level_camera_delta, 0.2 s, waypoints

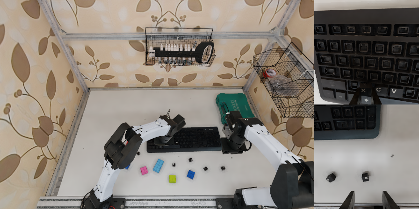R 336 801 343, 0 100 -1, 100 0 0, 36. L 12 872 433, -17 96 20, 99 16 5, 14. Camera 905, -1 78 63, 100 1 0

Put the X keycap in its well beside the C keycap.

R500500500500500500501 L501502497499500500494
